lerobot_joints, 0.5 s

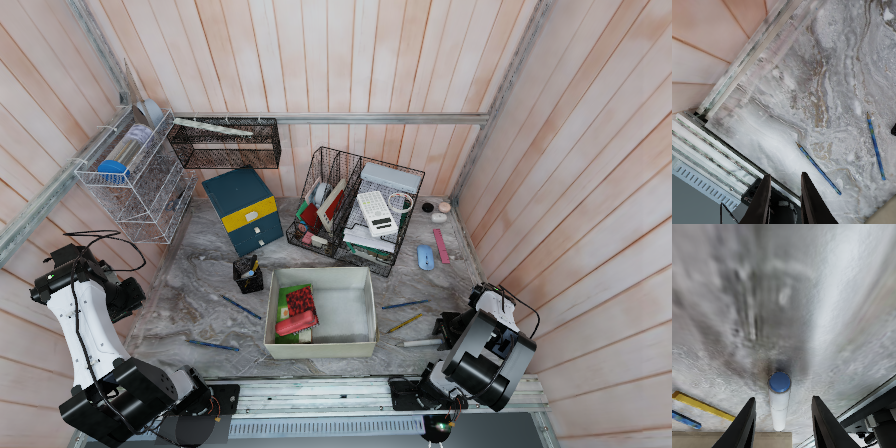R joints -39 79 39 -64 -13 45, 132 -363 28, -3 33 -94, -100 -8 1, 41. L joints 41 69 73 -79 1 1, 176 452 202, 20 16 -97, 64 -77 1, 22. Camera -120 -55 886, 63 -1 -77, -2 -100 0
{"right_j1.pos": -39.5, "right_j2.pos": 78.9, "right_j3.pos": 39.0, "right_j4.pos": -63.7, "right_j5.pos": -13.5, "right_j6.pos": 44.6, "right_grip.pos": 42, "left_j1.pos": 41.1, "left_j2.pos": 68.8, "left_j3.pos": 73.3, "left_j4.pos": -79.3, "left_j5.pos": 1.2, "left_j6.pos": 0.7, "left_grip.pos": 23}

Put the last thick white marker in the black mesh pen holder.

{"right_j1.pos": -38.9, "right_j2.pos": 81.2, "right_j3.pos": 37.0, "right_j4.pos": -59.3, "right_j5.pos": -14.3, "right_j6.pos": 44.9, "right_grip.pos": 43, "left_j1.pos": 41.1, "left_j2.pos": 68.8, "left_j3.pos": 73.3, "left_j4.pos": -79.3, "left_j5.pos": 1.2, "left_j6.pos": 0.7, "left_grip.pos": 23}
